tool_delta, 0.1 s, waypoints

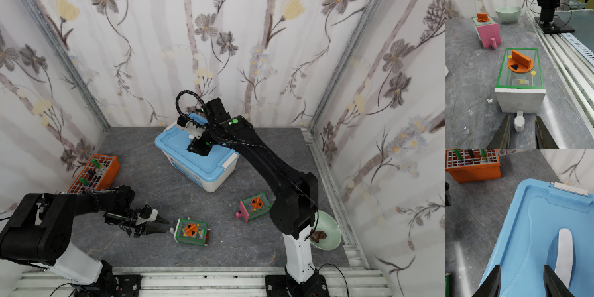R -107 552 472, -65 70 31, 37 -7 93, 45. L -206 730 232, 92 36 -13, -14 0 -99, 28. Camera 803, 0 77 63, 100 -1 0

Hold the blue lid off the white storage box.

R490539508488502517501 L501500500500500500501
